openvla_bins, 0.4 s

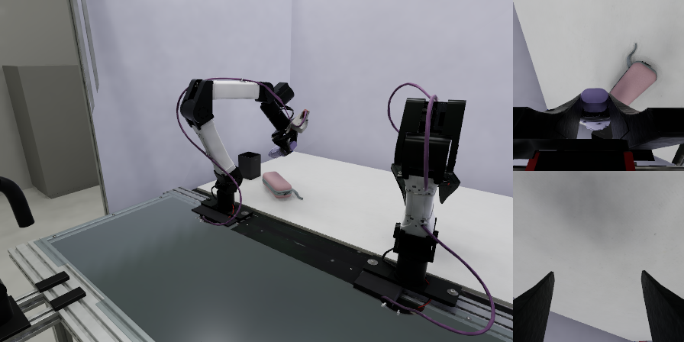R 464 80 895, 11 69 71, -99 13 2, 93. L 134 -91 1207, 61 75 27, -60 66 -46, 39. Camera 511, 0 -94 -34

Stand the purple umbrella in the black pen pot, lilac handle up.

128 128 128 128 128 128 255 101 95 149 110 102 77 0
